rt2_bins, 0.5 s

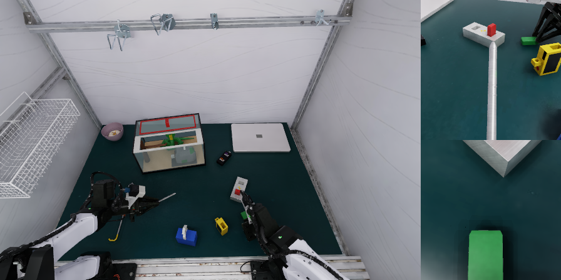R 173 -218 23, 55 21 -80, 36 -93 0, 21. L 213 145 124, 24 -93 -26, -97 -25 0, 16. Camera -129 -75 856, 67 0 -74, -2 -100 -2

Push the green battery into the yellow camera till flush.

0 127 135 173 138 152 120 226 128 128 128 128 128 128 255
